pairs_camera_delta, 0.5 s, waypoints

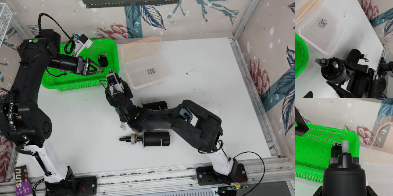R -141 -68 820, -34 -75 56, 92 -38 6, 50. L -201 -115 751, 81 13 57, 56 16 -82, 76. Camera 847, -1 -45 -89

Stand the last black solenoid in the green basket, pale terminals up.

R: position x=-2 y=-18 z=-31 rotation rx=+3.4 ry=-5.9 rz=+3.4 grip=-43 | L: position x=+0 y=+0 z=+0 rotation rx=-0.4 ry=+0.3 rz=-0.4 grip=+1
